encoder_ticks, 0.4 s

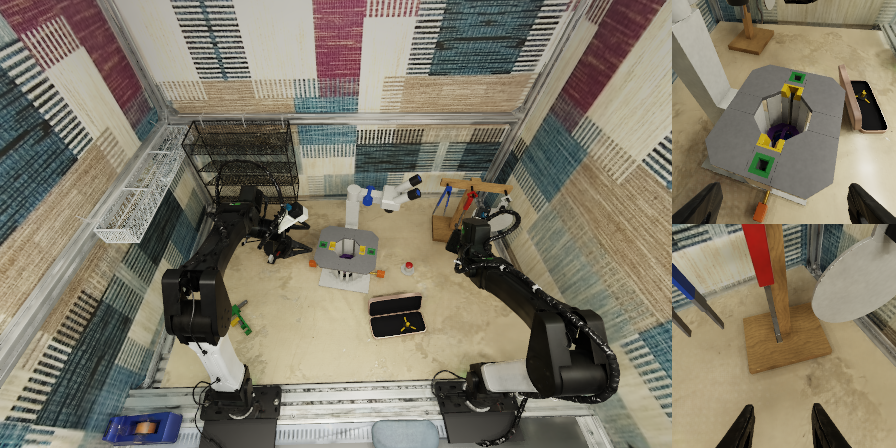R joints 1 80 46 -1 19 20, 406 -350 167, 77 -31 -55, -43 -90 -9, 38. L joints -4 104 89 -58 60 70, 374 135 229, 9 -87 -49, -99 -11 -1, 80. Camera -112 56 884, 63 -1 -77, -3 -100 -1
2064,2960,2576,2040,2266,2272,38,2004,3227,3063,1392,2727,2850,80

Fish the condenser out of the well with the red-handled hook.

2015,2986,2542,2294,2180,2134,38,2004,3227,3063,1392,2727,2850,80
